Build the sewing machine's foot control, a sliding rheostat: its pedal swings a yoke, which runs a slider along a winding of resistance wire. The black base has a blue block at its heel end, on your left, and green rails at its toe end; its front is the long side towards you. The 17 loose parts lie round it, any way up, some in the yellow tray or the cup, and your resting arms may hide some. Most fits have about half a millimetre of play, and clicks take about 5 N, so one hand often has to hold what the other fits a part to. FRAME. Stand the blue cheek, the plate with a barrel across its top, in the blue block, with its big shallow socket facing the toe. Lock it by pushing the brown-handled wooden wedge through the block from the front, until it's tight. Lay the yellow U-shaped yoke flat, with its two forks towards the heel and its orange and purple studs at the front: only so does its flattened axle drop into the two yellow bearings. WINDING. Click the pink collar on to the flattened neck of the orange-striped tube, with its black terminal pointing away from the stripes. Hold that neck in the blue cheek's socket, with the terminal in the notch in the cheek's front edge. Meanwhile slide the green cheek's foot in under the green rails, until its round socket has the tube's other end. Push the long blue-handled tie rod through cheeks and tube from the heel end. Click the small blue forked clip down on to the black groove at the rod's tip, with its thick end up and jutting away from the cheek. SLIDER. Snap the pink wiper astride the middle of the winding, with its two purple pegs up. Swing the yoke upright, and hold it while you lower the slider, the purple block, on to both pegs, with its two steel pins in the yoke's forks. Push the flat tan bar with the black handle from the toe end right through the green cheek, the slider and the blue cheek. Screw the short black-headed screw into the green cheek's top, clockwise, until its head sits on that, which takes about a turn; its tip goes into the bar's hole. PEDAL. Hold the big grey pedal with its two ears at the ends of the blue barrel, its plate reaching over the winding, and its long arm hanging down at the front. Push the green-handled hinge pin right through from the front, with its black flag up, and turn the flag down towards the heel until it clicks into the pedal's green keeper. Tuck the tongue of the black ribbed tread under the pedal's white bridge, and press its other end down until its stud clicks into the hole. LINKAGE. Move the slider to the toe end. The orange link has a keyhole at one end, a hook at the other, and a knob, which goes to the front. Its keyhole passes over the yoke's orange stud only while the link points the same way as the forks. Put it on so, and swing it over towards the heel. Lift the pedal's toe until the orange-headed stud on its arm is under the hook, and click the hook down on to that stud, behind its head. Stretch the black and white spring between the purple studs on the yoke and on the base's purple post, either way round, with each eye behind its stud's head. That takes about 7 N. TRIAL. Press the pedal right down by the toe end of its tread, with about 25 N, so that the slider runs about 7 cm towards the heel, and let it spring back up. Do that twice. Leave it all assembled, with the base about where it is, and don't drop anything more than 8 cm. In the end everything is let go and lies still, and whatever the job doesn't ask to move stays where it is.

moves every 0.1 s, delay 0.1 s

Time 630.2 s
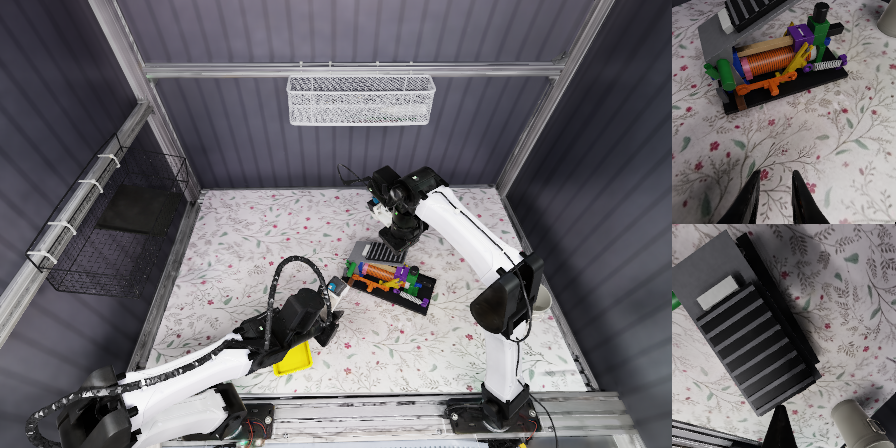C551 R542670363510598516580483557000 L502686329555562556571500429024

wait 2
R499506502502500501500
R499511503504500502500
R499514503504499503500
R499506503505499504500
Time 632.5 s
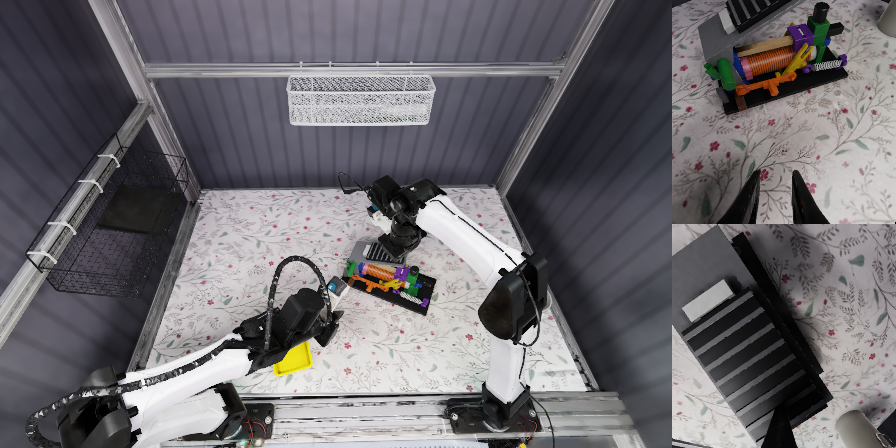C551 R542676364509598519580482557000 L502686329555562556571500429024

R501502496
R501502496
R501502496
R501502496
R501502496
R501502497
R501502497
R501502497
R501502497
R501501498
R502501498
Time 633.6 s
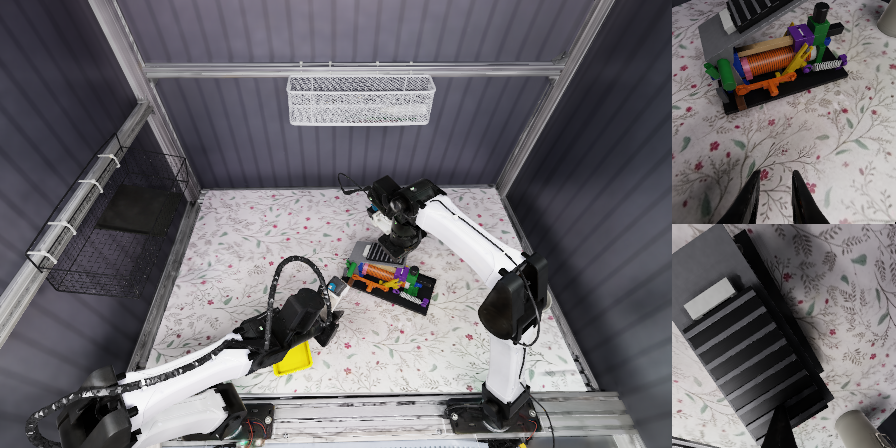C551 R542676363509598518580482557000 L502686329555562556571500429024

R501501498
R501501498
R501501498
R502501499
R502501499
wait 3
R502513494494500498500
R503526487489500497500
R504539489488500496500
R504550490488500497500
R504557495491500498500
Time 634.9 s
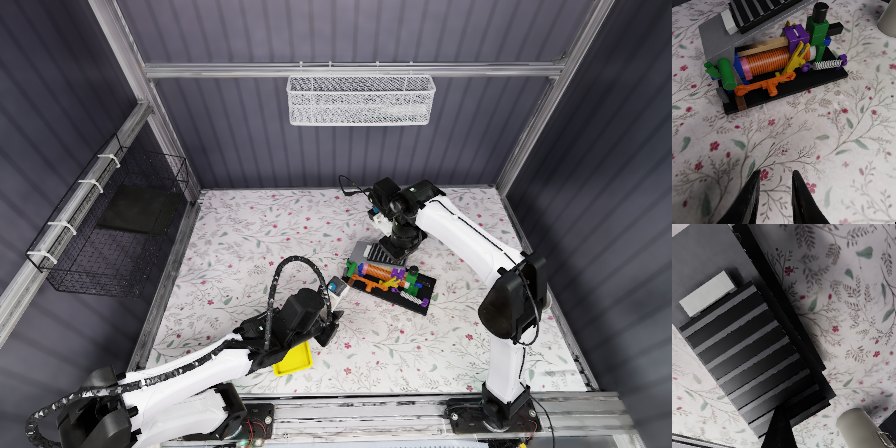C551 R544678362510598515580483557000 L502686329555562556571500429024

R501557500494500500500
R498550505498500502500
R497542504
R496540504499500502500
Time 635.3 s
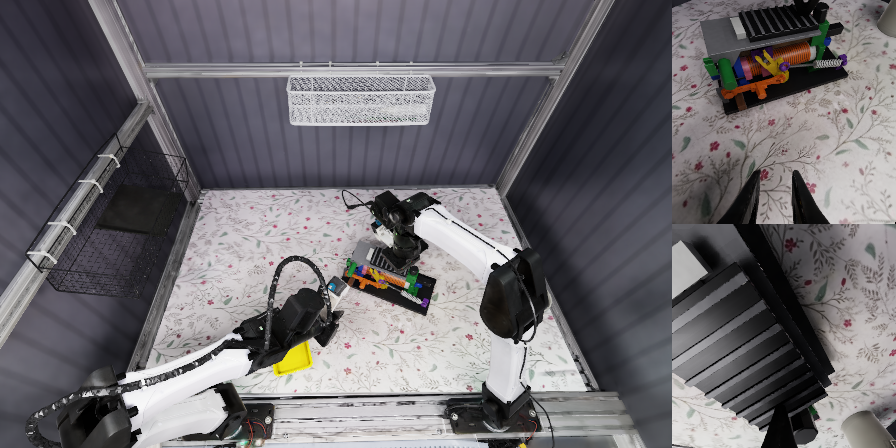C551 R547688361513599511580483557000 L502686329555562556571500429024

R497543503
R498545502495500500500
R499548501495500499500
R500549501494500499500
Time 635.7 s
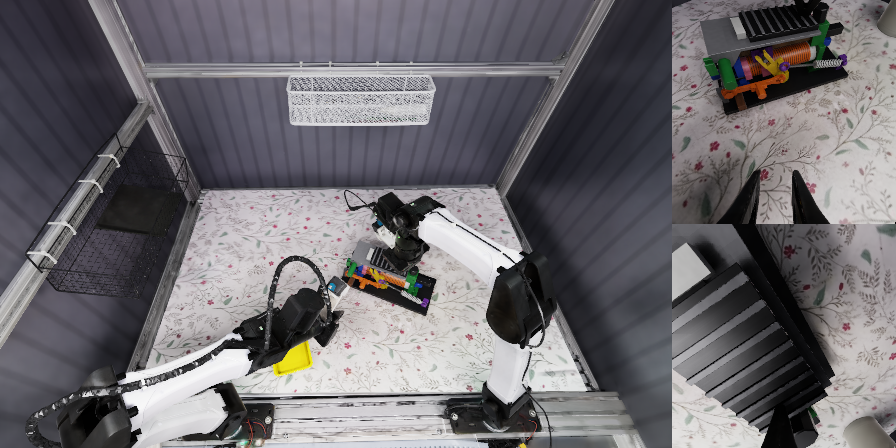C551 R547688361511598514580483557000 L502686329555562556571500429024

R502550500494500498500
R502552499493500498500
R502552499493501498500
R502552499492501497500
